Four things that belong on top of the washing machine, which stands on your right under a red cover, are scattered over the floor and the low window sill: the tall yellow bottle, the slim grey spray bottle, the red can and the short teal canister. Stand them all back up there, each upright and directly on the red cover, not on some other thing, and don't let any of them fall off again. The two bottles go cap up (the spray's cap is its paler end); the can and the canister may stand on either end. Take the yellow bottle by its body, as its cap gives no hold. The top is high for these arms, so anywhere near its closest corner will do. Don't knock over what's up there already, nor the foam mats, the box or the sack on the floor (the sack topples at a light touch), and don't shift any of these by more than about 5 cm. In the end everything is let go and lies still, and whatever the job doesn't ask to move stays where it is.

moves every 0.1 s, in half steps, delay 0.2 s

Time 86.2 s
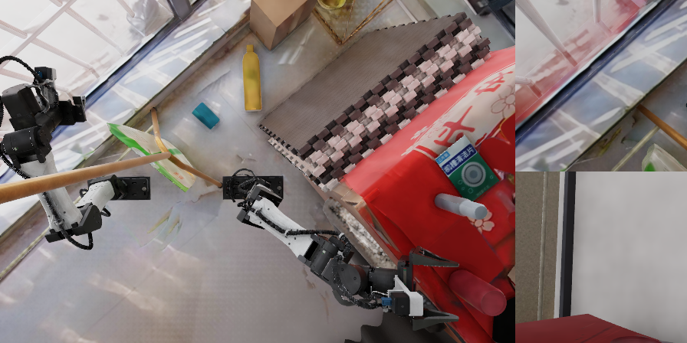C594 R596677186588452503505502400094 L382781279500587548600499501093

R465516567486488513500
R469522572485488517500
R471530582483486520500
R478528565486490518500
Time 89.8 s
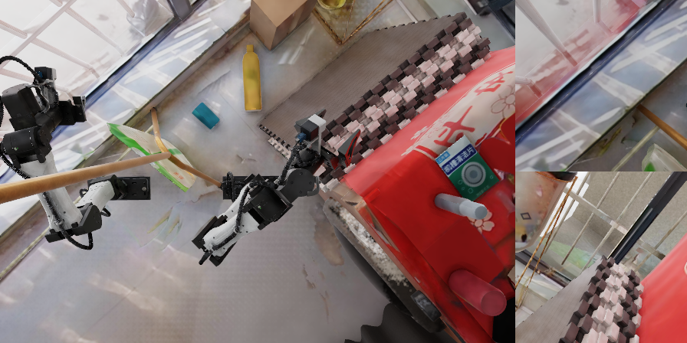C594 R554736265564511576571452448094 L382781279500588548600499501093

R486538518494492495500
R485540519494492495500
R479554523493490496500
R485536517496492495500
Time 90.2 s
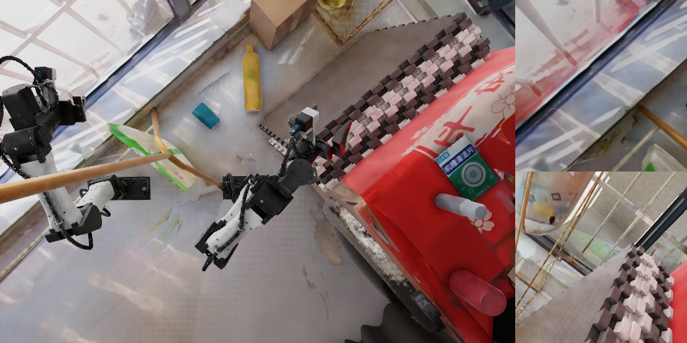C594 R552747269558518579575450456094 L382781279500588548600499501093

R487536516496494495500
R485538519496492495500
R478554525492488498500
R486538518495492497500
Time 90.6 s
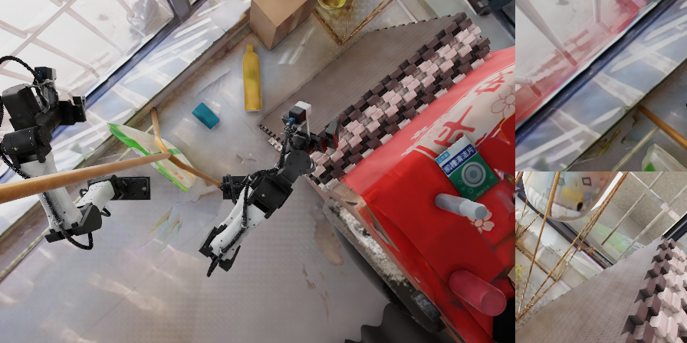C594 R548758273553525581579449465094 L382781279500588548600499501093

R486538518495492497500
R483540520496492495500
R475554526495488497500
R483538520495492497500
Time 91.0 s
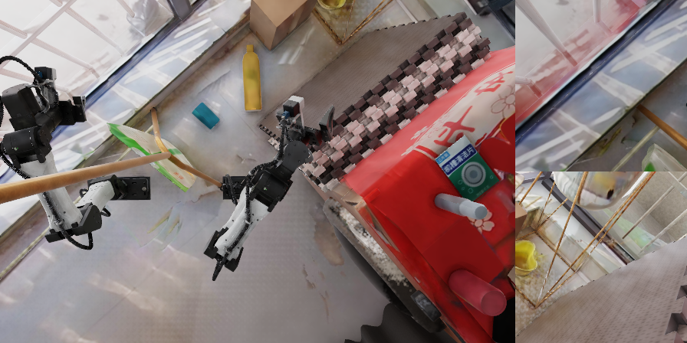C594 R545769277547532583582449473094 L382781279500588548600499501093

R484536519496494498500
R482536522496492498500
R476558528492490498500
R483542520494492499500
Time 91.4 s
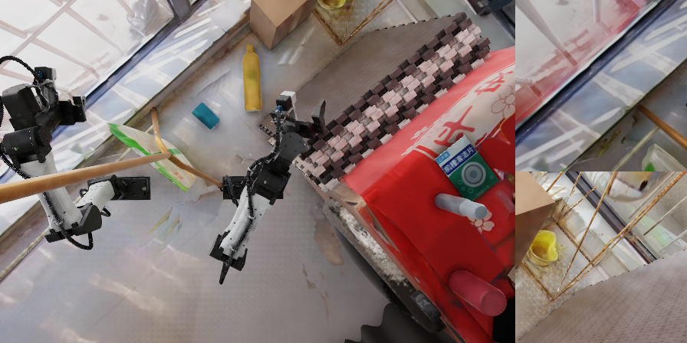C594 R541778280542537583584449480094 L382781279500588548600499501093

R482540522494492499500
R481544524494492499500
R474564529488490501500
R482552522490492502500
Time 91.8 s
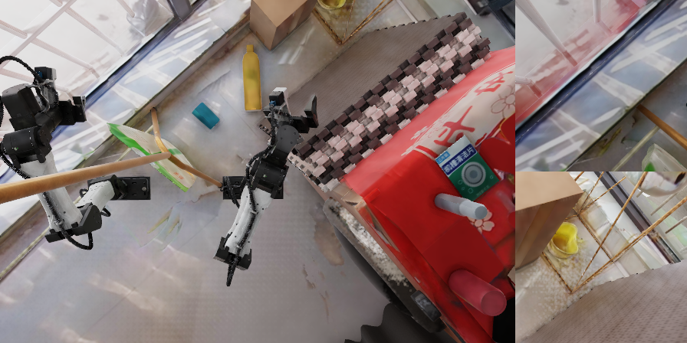C594 R536789283535543583586450490094 L382781279500588548600499501093

R480550521491494500500
R477550522493492501500
R467564524487490503500
R479550518489494503500
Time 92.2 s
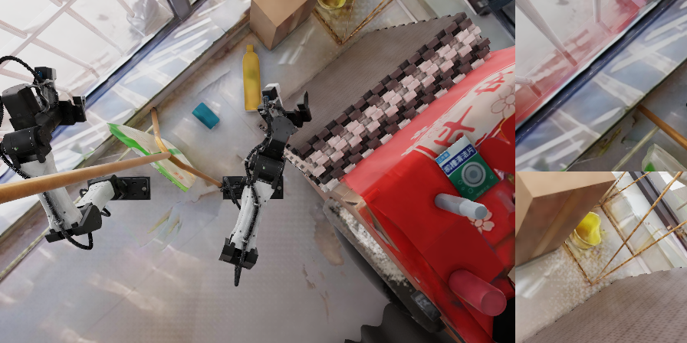C594 R531800286529550582587451499094 L382781279500588548600499501093

R476548517491494504500
R471550517491494504500
R461566518488492505500
R472552515488496505500
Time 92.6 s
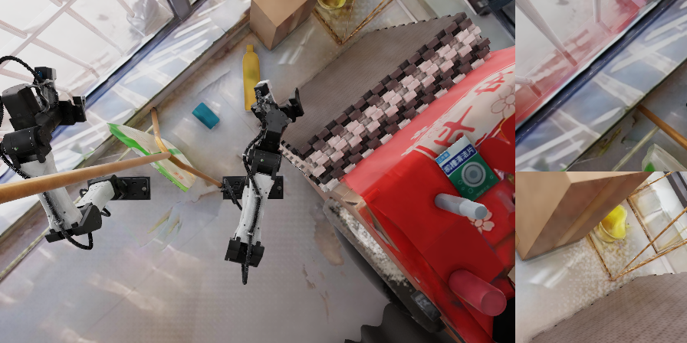C594 R526810288523557579587452509094 L382781279500588548600499501093

R472550515490496506500
R468548515490496506500
R457564514486494506500
R468552510488496505500
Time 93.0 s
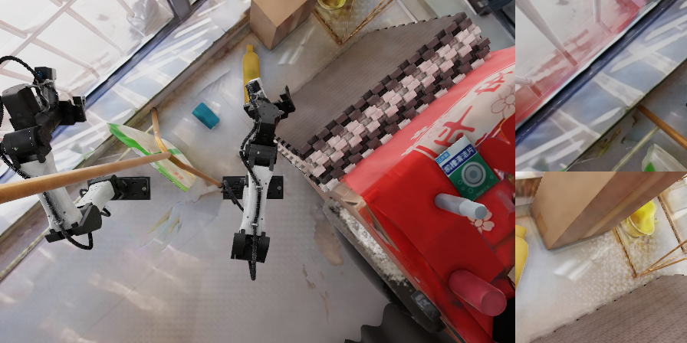C594 R520819290517564575587455518094 L382781279500588548600499501093

R469552509488498505500
R463552510488498505500
R452564511486496506500
R465552507488498505500
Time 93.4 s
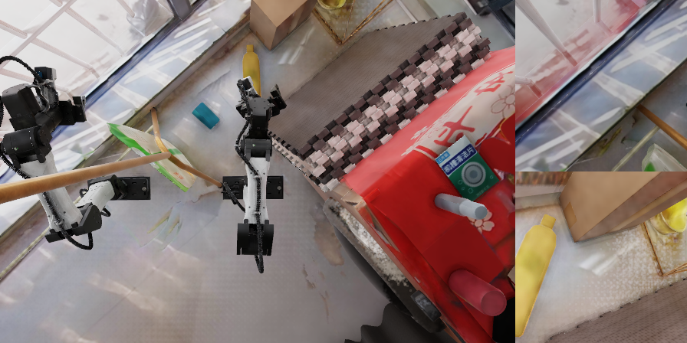C594 R514828290512570571587458526094 L382781279500588548600499501093

R468550506488498505500
R463552506488498505500
R450566506484496505500
R463554501487498504500
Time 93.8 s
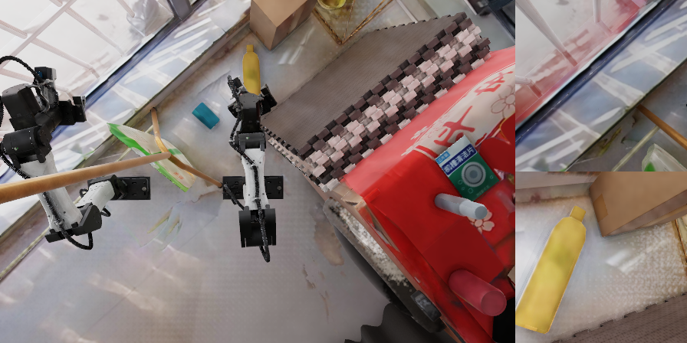C594 R505838291507576565586463534094 L382781279500588548600499501093

R463552501487498504500
R461554502486498506500
R448568500481496506500
R462552500487498504500
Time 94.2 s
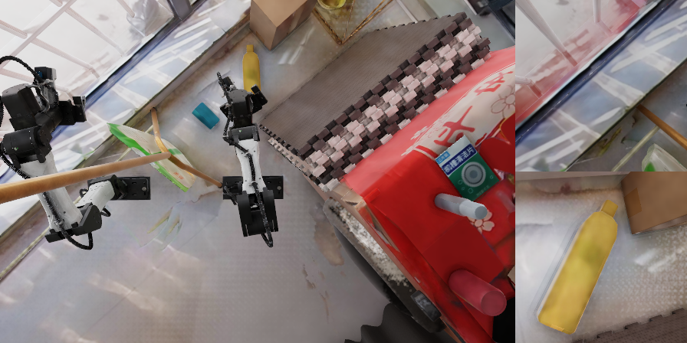C594 R498847290503581558585467542094 L382781279500588548600499501093

R458546503488498505500
R454548506489498508500
R442562504483494507500
R454546506487496507500
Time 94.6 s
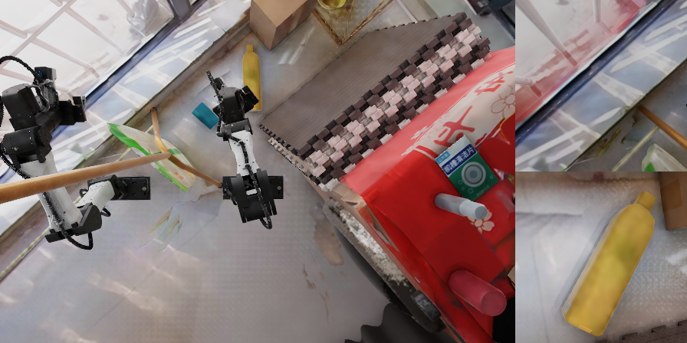C594 R492855289500586551583472548094 L382781279500588548600499501093

R451538513489496508500
R442538517491496509500
R430552513487494511500
R444542507488496510500
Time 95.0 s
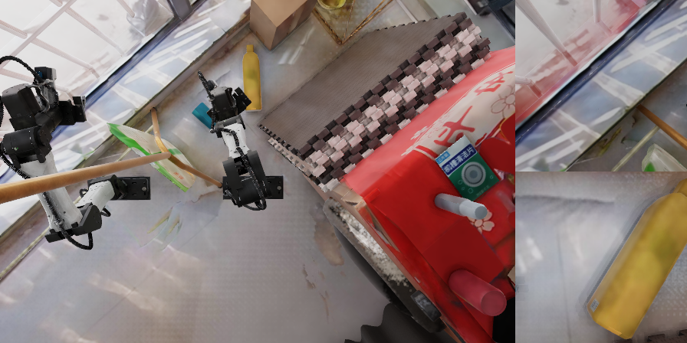C594 R485867286499591542581476554094 L382781279500588548600499501093

R446544504487496511500
R440546507487496511500
R428560503483494511500
R441548501486494511500
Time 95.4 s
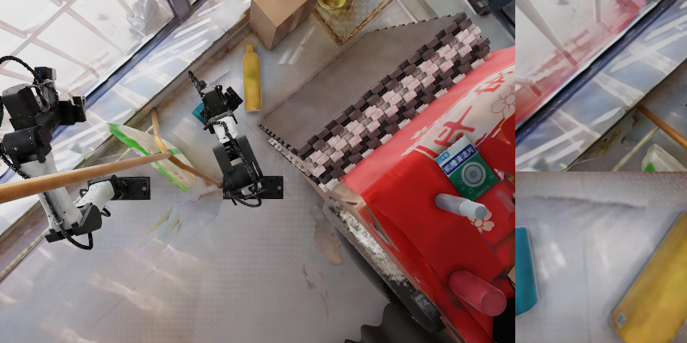C594 R479874286496593537579480558094 L382781279500588548600499501093

R443548497485496512500
R442552495483496511500
R434564493481494510500
R444554491484494510500
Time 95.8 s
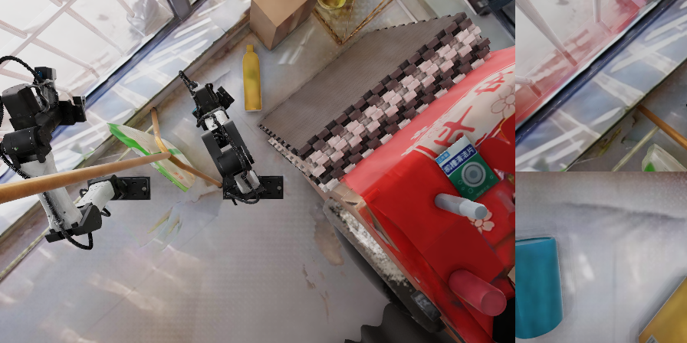C594 R470883285493595530577486563094 L382781279500588548600499501093

R452546489484496510500
R459538492486498509500
R461538493486498509500
R465536489486498506500
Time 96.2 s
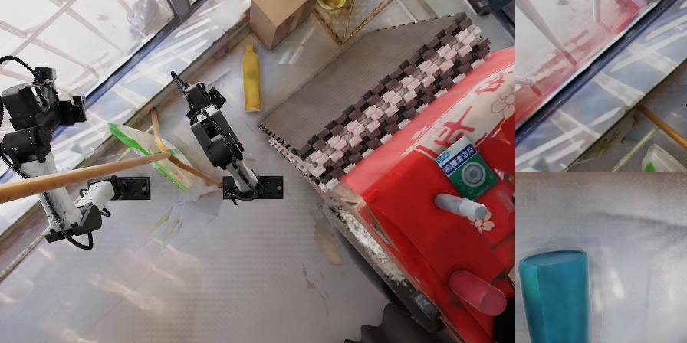C594 R463890284490596524575491566094 L382781279500588548600499501093

R471532487486498506500
R474528489488498505500
R479526489488498505500
R479526489487500504500
